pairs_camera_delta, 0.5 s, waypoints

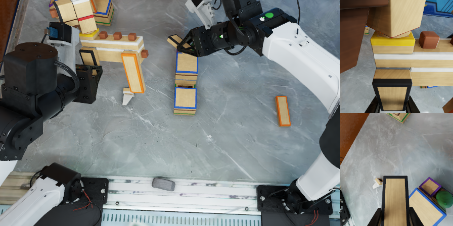R 41 -175 714, -71 3 71, 65 -37 67, 31. L -171 -93 594, 29 -47 83, 96 13 -25, 32. Camera 792, 1 -32 -95

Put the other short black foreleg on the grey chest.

R: position x=+23 y=+26 z=-16 rotation rx=-23.1 ry=+0.9 rz=+12.7 grip=-31 | L: position x=-1 y=+0 z=+1 rotation rx=+0.2 ry=-0.4 rz=+0.3 grip=-32
